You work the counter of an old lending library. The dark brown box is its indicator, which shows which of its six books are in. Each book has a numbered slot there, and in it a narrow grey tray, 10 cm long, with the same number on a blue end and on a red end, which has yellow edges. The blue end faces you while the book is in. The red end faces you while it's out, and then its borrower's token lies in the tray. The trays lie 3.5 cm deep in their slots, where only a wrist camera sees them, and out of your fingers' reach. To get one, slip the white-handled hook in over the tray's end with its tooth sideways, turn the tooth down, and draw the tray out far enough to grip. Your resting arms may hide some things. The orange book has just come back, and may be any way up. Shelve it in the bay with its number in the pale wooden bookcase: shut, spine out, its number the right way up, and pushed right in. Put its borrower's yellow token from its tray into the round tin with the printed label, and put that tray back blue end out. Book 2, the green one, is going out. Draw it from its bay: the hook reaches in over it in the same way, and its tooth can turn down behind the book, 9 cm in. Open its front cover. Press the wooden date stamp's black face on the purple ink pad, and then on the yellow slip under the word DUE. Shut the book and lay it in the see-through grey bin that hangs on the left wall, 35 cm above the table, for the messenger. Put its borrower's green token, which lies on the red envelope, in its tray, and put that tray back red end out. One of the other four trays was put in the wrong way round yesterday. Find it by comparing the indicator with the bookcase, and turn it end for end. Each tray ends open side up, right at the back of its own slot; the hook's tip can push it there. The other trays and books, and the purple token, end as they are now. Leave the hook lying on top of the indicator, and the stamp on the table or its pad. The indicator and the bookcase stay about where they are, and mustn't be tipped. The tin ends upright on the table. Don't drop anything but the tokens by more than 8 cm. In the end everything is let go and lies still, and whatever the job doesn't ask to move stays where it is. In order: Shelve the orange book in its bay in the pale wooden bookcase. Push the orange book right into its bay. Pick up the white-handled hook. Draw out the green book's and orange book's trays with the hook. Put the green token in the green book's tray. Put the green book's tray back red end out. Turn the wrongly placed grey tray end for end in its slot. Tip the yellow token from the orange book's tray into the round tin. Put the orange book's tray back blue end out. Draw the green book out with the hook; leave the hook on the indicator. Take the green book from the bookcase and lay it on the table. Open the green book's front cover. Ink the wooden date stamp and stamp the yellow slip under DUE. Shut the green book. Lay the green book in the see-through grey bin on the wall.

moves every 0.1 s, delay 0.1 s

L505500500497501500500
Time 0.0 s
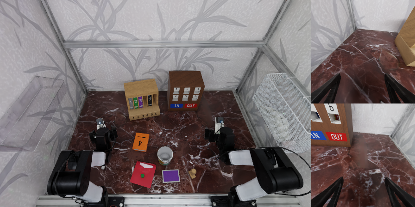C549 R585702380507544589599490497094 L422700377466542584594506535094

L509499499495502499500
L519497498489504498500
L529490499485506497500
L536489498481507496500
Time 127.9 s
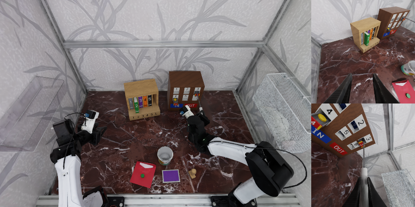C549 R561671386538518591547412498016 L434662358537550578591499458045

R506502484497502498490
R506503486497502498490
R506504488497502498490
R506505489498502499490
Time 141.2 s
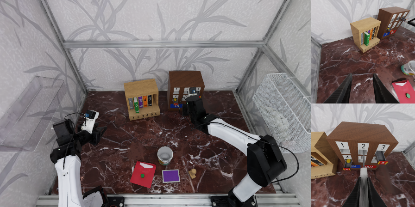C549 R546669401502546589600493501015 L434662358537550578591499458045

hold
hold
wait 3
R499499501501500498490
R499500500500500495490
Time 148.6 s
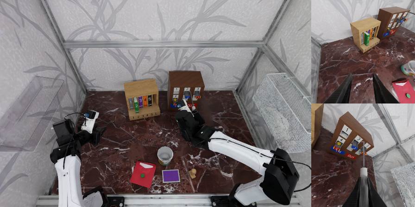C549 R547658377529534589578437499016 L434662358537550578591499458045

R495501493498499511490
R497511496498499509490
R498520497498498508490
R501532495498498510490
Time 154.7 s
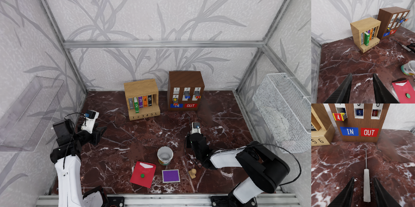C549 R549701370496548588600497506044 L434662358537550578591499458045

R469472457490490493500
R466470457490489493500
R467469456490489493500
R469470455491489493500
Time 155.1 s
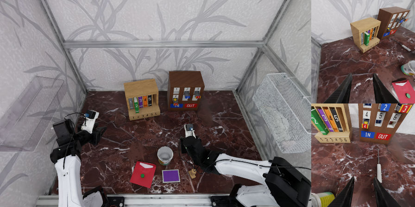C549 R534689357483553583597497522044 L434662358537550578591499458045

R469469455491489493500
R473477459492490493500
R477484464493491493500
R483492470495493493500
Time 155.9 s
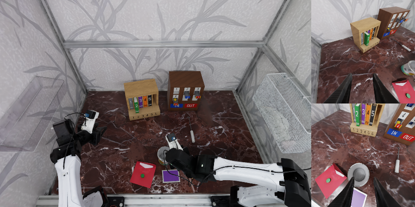C549 R514683335468565569589494546044 L434662358537550578591499458045

R469513472496491499500
R468513472496491500500
R476507480497493502500
R474506480498493503500
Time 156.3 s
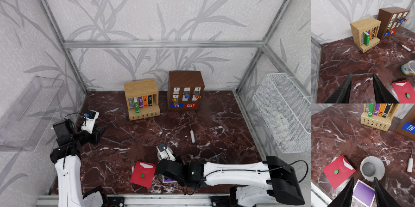C549 R506690326464570562583494555044 L434662358537550578591499458045

R470506478497492503500
R464512472497490502500
R471507479497492502500
R472507481497493503500
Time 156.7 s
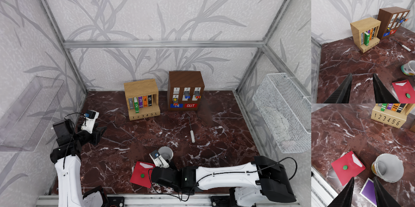C549 R499694320460572557579495561044 L434662358537550578591499458045

R472506483497493503500
R470509481497492503500
R475508483498493502500
R479507489499495502500
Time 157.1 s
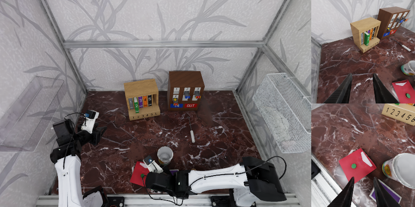C549 R492700315456574551574498567044 L434662358537550578591499458045

R481505494499496502500
R482504496499496502500
R484504497500496502500
R486502498500496502500
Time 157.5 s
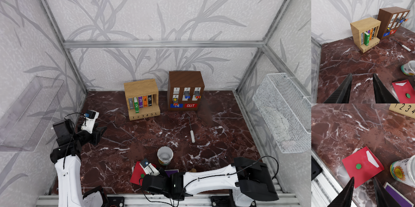C549 R489703313455575549573500568044 L434662358537550578591499458045

R488501498501496501500
R489501499501497501500
R490502500501497500500
R490502501
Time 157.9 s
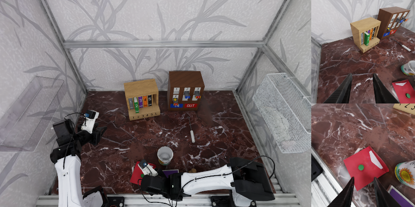C549 R487705313454575547572501569044 L434662358537550578591499458045

R491500501
R492498501
R493496501
R493496501
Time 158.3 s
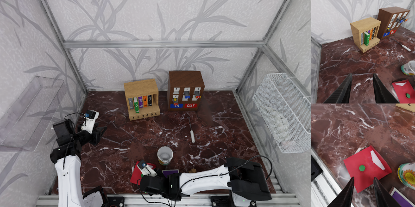C549 R486706313453575547571501570044 L434662358537550578591499458045

R494496501
R495496501
R495496501
R495496501
R495496501
R495496501
R495496501
R496497501
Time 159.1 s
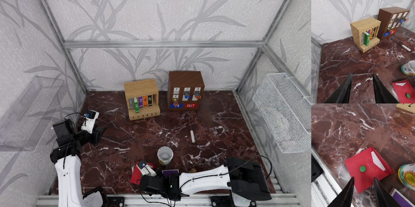C549 R485705313453575547571501571044 L434662358537550578591499458045

hold
hold
hold
hold
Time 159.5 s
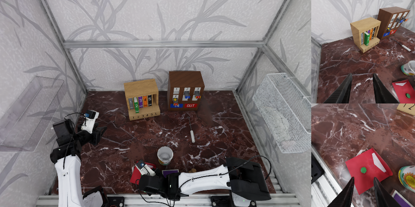C549 R484705313452575547570500571044 L434662358537550578591499458045

hold
R499503501
R497506503
R494511506
R492513507
R492512506
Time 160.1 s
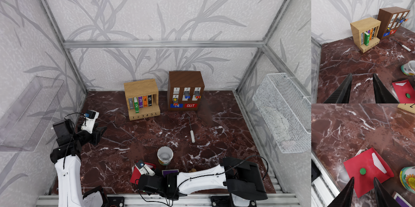C549 R484709315454575547571499571044 L434662358537550578591499458045

R491509504
R491506502
R492505502
R493505502
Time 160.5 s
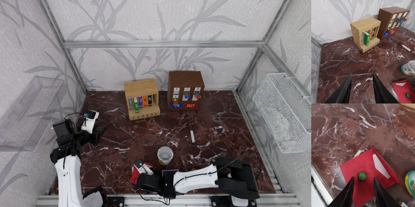C549 R482712316454575547571499571044 L434662358537550578591499458045

R494505502
R494505502
R494504502
R495503501
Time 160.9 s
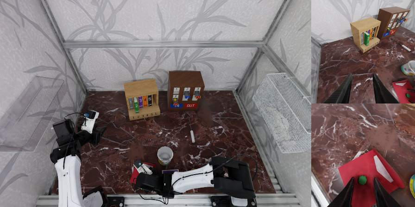C549 R481714317454575547571499571044 L434662358537550578591499458045

R496501500
R498500499
R498499498
R498500498
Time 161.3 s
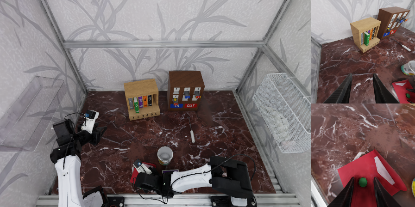C549 R480714317453575547571499571044 L434662358537550578591499458045

R499500499
R499500498
R499500498
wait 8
R501501500499500500460
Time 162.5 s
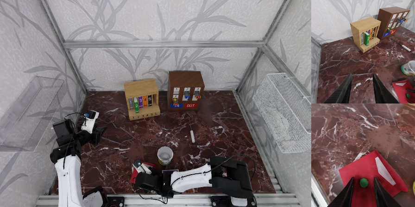C549 R480714317452574547570500571044 L434662358537550578591499458045

R501501500499500500460
R501500500500500500476
R501500500500500500483
R501500500500500500483
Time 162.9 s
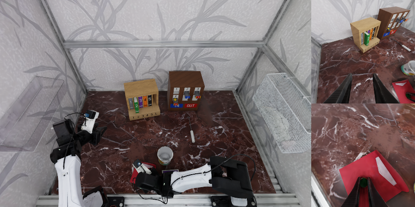C549 R480714317452575546570501571018 L434662358537550578591499458045

R501500500500500500483
R501495500
R502490500
R501478501
R501465502
R500455512500503501490
R499450523500505502490
R502463522500505500490
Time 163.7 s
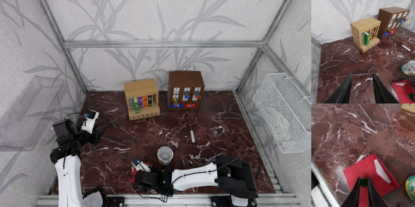C549 R478705320452574547571502570018 L434662358537550578591499458045

R507474527500505498490
R509480530500505497490
R508478537500506498490
R505479529500505500490
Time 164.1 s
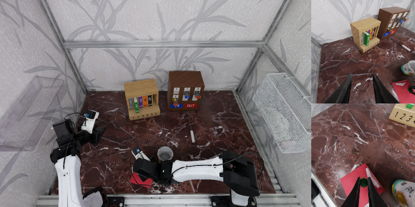C549 R479698330456574550576502565018 L434662358537550578591499458045

R505481528500505500490
R508483528500505499490
R508480535500506499490
R507484530500505499490
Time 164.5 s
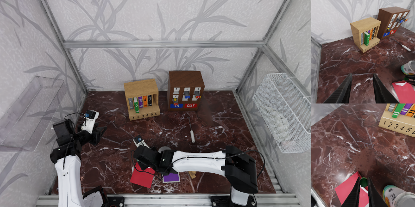C549 R480693338457573553580503560018 L434662358537550578591499458045

R510486531500505498490
R512490529499505497490
R513489534499506497490
R510491527499505497490
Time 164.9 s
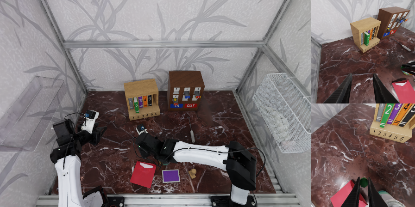C549 R483687351461572557585504553018 L434662358537550578591499458045

R513490528499505497490
R515490528499505497490
R518488533499506498490
R515490526499505498490
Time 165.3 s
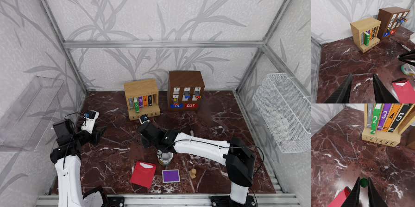C549 R486683360464572560588504548018 L434662358537550578591499458045

R517490527499505498490
R518490526499505497490
R520487531499505498490
R517490524499504498490
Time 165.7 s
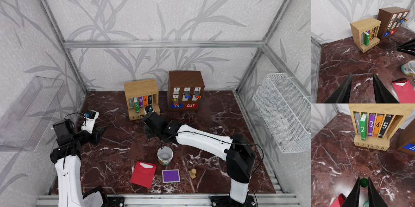C549 R491678371468571563591504541018 L434662358537550578591499458045

R520490525499505498490
R521491524498505497490
R524488529499505498490
R519490522499504498490
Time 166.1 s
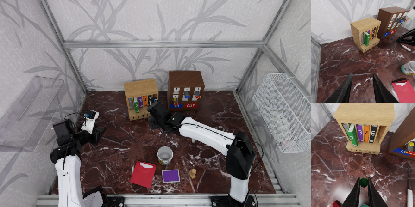C549 R497673381472571565594505535018 L434662358537550578591499458045

R523490522499505498490
R524490522498505498490
R527488525498505498490
R522491519499504498490
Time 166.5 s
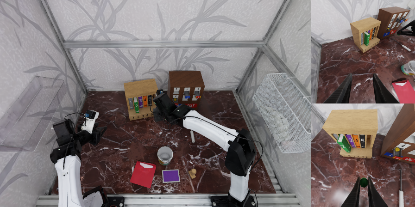C549 R505669389476570567596505528018 L434662358537550578591499458045

R525491519499504498490
R526491519498505498490
R530487523499505498490
R524489518499504499490
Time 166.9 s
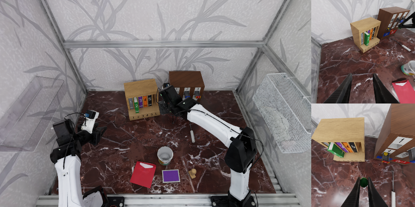C549 R513664397481570569597505522018 L434662358537550578591499458045

R528491517499505498490
R528492516498505498490
R533489519498505498490
R526491514498504499490
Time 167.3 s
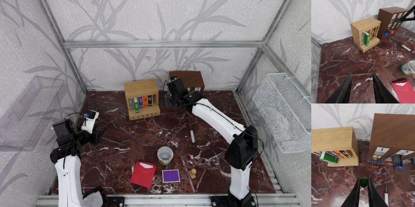C549 R522660403485570570599505516018 L434662358537550578591499458045

R530491514498505498490
R530491513498505498490
R534489515499505499490
R527493511499504499490
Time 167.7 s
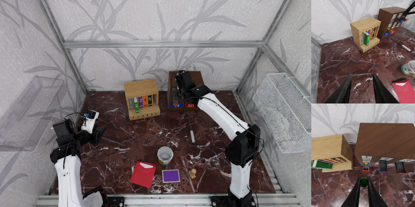C549 R531656409490569572599505509018 L434662358537550578591499458045

R531494511498504498490
R530494511498504498490
R528494511498504499490
R523506510497503498490
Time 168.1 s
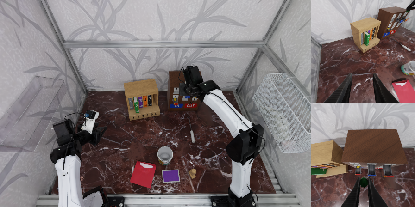C549 R541652414494569573600505503018 L434662358537550578591499458045

R516516508495502498490
R508519505495501497490
R503520503495500498490
R501516502496499498490
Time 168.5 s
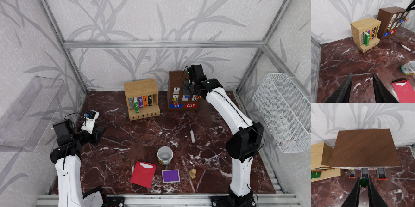C549 R545657416497571570600504500018 L434662358537550578591499458045

R501513501497499498490
R501515502496500498490
R501516502496500498490
R501515502497500499490
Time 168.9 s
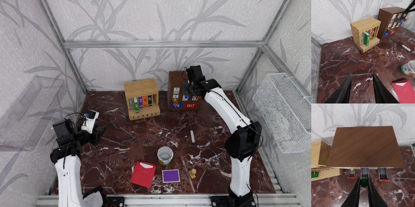C549 R545659417498572569600503501018 L434662358537550578591499458045

R502512501497500499490
R502511501
R502510501
R502510501
R502510501
R502509501
R502509501
R502509501
R502509501
R502509501
R502509501
R502509501
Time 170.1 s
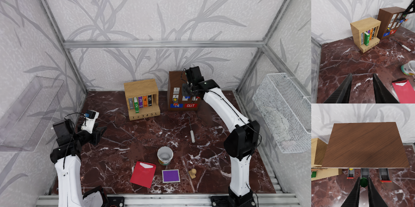C549 R545661417498573568600502501018 L434662358537550578591499458045

R501508500
R500505500
hold
hold
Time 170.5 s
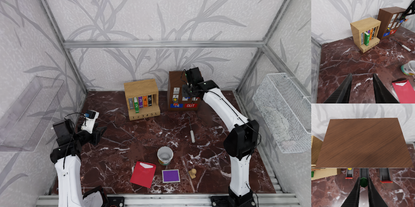C549 R545663417498574567600502500018 L434662358537550578591499458045

hold
R501499501
R502499502
R505498504
R507497505
R507496505
R505493505
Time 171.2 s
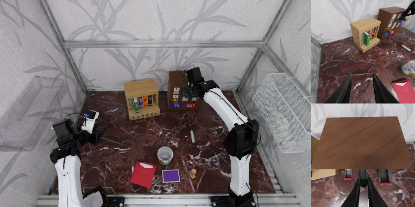C549 R547664418499575566600501500018 L434662358537550578591499458045

R504491504
R502490503
R501491502
R500491502
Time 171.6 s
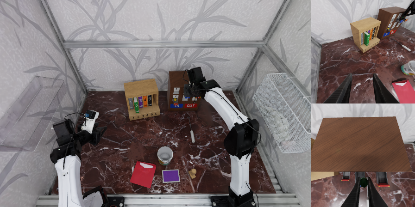C549 R548665419499575566600501500018 L434662358537550578591499458045

R499491501
R499491501
R500492501
R500492501
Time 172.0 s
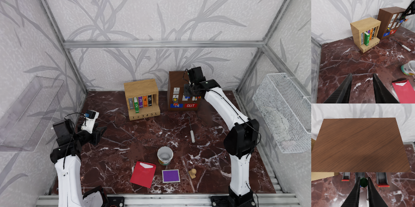C549 R548664419499575566600502500018 L434662358537550578591499458045

R500492500
R500492500
R500492500
R500492500
R500492500
R500494500
R500497500
hold
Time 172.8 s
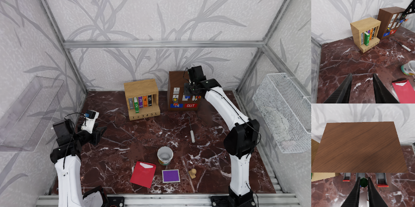C549 R548662419498574567600502500018 L434662358537550578591499458045

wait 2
R499502499
R497504499
R495508500
R494510500
R494512501
R494513501
R494514501
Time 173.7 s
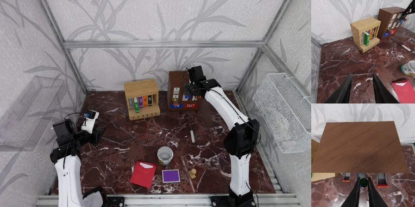C549 R548663420498574567600502500018 L434662358537550578591499458045

R493515500
R494514500
R495510500
R496507501
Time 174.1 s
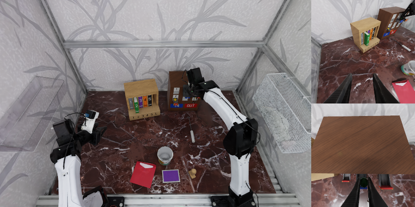C549 R547666419498575566600502501018 L434662358537550578591499458045

R497505501
R497506500
R498506500
R498506499
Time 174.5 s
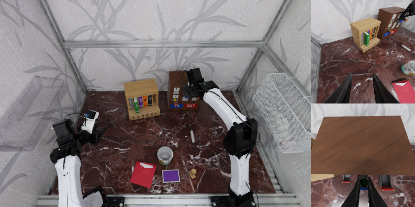C549 R547666420498574567600502501018 L434662358537550578591499458045

R498505499
R497505499
R498505499
R498505499
R498505499
R498505499
R498504499
R498503499
hold
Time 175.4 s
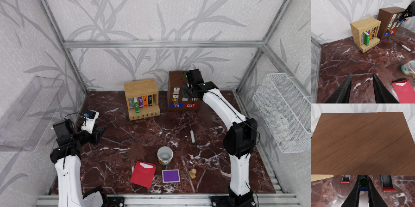C549 R546668420498575566600502501018 L434662358537550578591499458045

hold
hold
hold
hold
